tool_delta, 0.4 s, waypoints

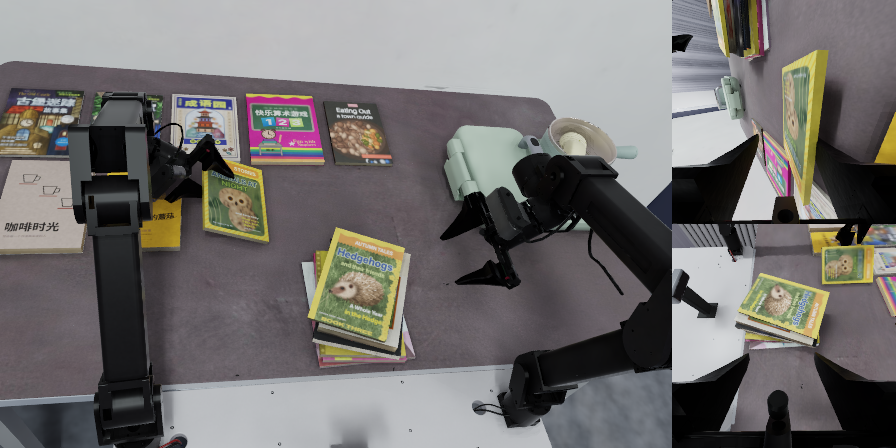R 321 677 506, -64 76 -10, -13 1 99, 87. L -86 768 689, 82 56 12, -56 83 -8, 66. Camera 839, 14 77 62, 98 -18 0

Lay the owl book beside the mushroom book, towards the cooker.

R501493520491512506501 L501522491493501499521
